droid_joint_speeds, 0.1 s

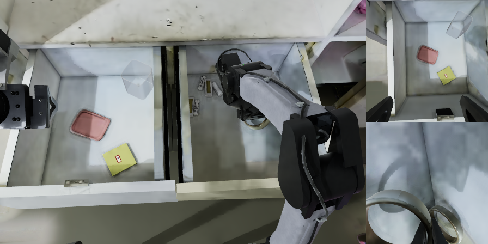R joints 13 114 82 -58 44 20, 380 -261 82, 14 -68 -72, -17 -74 66, 9. L joints 12 77 99 -84 8 11, 279 270 312, 47 -2 -88, -1 -100 2, 92. Camera 53 1 728, 42 -3 -91, -2 -100 2

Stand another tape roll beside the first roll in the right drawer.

[0.10, 0.22, 0.07, -0.15, 0.58, -0.07, 1.00, 0.00, 0.00, 0.00, 0.00, 0.00, 0.00, 0.00]
